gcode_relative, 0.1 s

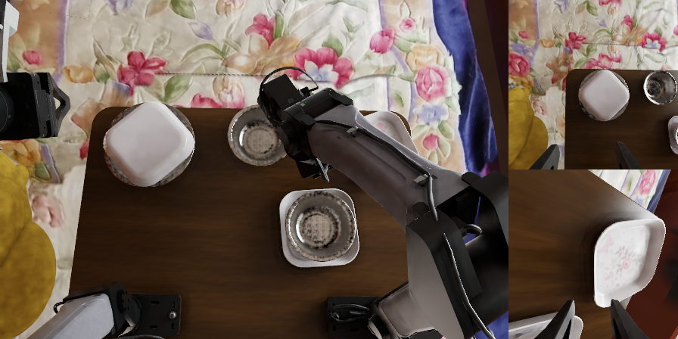R 287 -148 69, 19 -44 -88, 30 -82 48, 36. L 265 266 316, 47 -6 -88, 1 -100 7, 53. Camera 64 7 747, 27 -1 -96, 1 -100 1

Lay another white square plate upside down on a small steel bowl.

T1 G91 G1 X0.3 Y0.2 Z-0.6 A-0.1 B0.1 C0.0 S36.0
T2 G91 G1 X0.4 Y-0.4 Z0.7 A0.2 B0.1 C-0.3 S54.4
